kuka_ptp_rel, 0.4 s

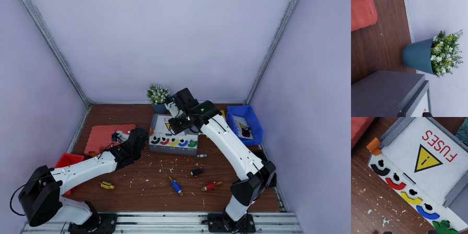R joints 36 97 110 -69 0 0, 329 -64 291, 45 33 -83, 59 -81 0, 32. L joints -43 84 53 -4 -42 -103, 366 120 192, 90 8 -42, 43 -16 89, 16. Camera -117 -69 877, 64 1 -77, 0 -100 -1

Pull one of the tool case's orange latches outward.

R: GRIP(32.2)
L: PTP_REL {A1 4.60, A2 -6.42, A3 -1.13, A4 -13.90, A5 7.62, A6 -4.92}
L: GRIP(16.6)
